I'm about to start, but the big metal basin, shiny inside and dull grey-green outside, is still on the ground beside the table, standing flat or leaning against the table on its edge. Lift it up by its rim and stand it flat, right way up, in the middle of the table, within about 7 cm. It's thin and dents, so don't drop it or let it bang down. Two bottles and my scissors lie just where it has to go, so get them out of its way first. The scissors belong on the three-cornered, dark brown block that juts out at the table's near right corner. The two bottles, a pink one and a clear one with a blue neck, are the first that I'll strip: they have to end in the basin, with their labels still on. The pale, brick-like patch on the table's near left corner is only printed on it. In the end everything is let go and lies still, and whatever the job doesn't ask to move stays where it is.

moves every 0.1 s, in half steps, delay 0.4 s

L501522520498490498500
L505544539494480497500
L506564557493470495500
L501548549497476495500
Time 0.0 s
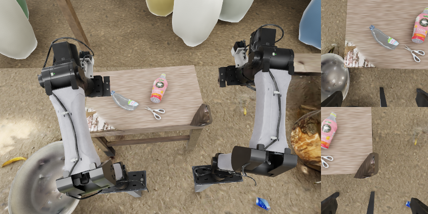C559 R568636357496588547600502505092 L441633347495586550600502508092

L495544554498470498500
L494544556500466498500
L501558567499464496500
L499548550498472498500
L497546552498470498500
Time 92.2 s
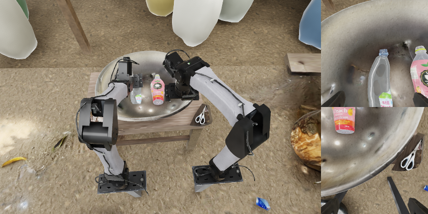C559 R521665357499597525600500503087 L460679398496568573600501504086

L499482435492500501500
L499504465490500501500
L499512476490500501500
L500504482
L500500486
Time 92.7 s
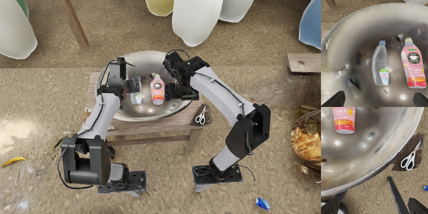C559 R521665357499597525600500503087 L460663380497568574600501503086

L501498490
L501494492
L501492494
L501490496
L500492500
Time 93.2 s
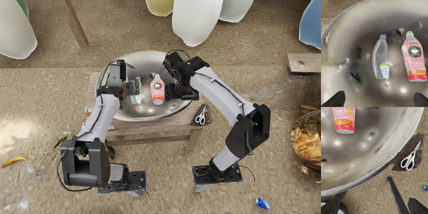C559 R521665357499597525600500503087 L460666377497571570600501503086

L500496502
hold
hold
hold
hold
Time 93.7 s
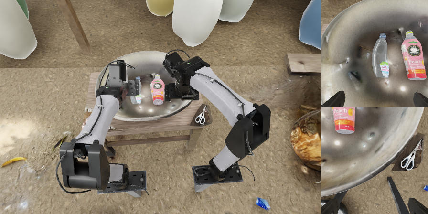C559 R521665357499597525600500503087 L460665376497571570600501503086

hold
hold
hold
hold
hold
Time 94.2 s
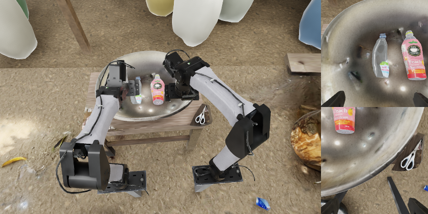C559 R521665357499597525600500503087 L460665376497571570600501503086

hold
hold
hold
hold
hold
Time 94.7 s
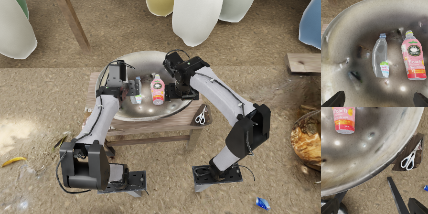C559 R521665357499597525600500503087 L460665376497571570600501503086

done
